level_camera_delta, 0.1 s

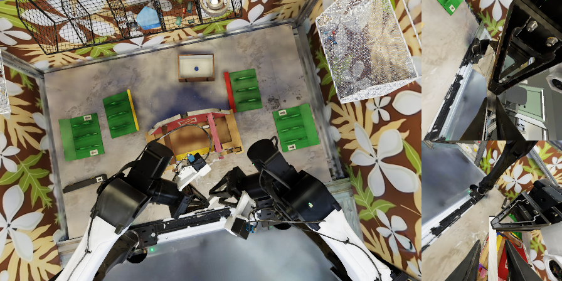R 19 549 -101, -80 52 -31, -58 -53 62, 38. L -17 551 -118, 81 49 -33, 34 -85 -40, 14. Camera 867, 0 100 8, 100 0 0

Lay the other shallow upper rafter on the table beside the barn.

R500502501500500500501 L500500500500500500486
